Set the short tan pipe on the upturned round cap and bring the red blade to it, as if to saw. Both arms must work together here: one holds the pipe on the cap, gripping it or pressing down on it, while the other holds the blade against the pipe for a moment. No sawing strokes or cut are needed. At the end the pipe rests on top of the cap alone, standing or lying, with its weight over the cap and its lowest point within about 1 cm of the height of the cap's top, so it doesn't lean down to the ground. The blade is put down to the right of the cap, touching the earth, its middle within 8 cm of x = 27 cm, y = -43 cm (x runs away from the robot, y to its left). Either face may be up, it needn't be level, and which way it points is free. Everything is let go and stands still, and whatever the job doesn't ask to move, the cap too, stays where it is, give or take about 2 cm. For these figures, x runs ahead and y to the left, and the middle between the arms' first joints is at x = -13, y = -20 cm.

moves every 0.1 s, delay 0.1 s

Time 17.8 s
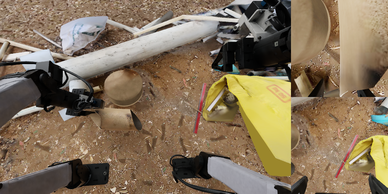C564 R568565310496590542600500509092 L455623297541590515490521403047

L504506499
L502503499
hold
hold
L501501500499499500460
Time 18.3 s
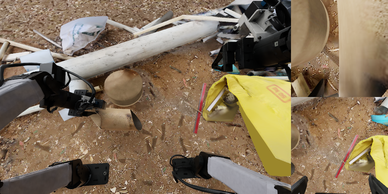C564 R568565310496590542600500509092 L456624297541590515491520403047

L501501500499499500460
L501501500499499500478
L501501500499499500491
L501500500499499500491
L501501500499499500491
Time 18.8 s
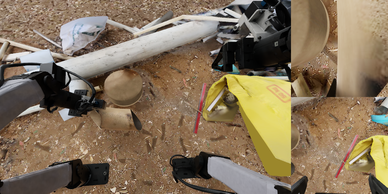C564 R568565310496590542600500509092 L456624297541590515491520402011

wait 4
R501512495497503501500 L503489497
R501524491493506502500 L505477494499500499491
R501534486490510503500 L506462493501501498491
R502534484491512503500 L505448499506501498491
R503533483492513503500 L505443504509500498491
